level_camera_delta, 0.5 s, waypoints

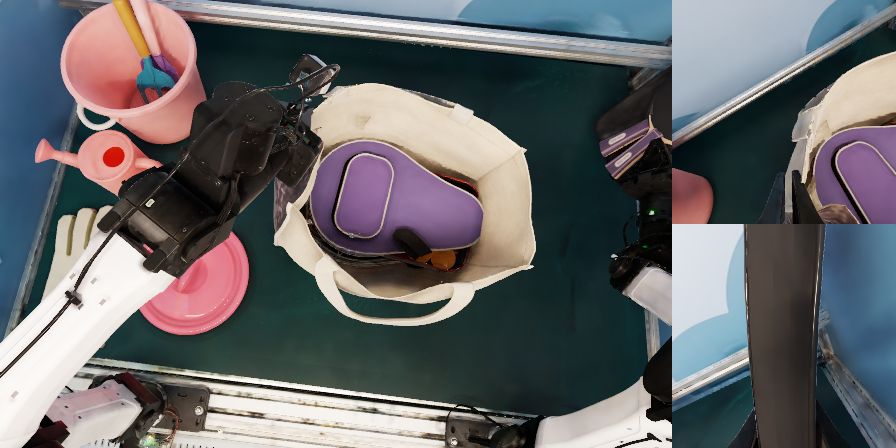R 554 663 299, 24 7 97, 87 43 -24, 30. L -38 503 275, 40 53 75, 78 22 -58, 7. Camera 803, 1 97 25, 100 -1 0

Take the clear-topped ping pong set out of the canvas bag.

R500535507506485497470 L499506504498496498493
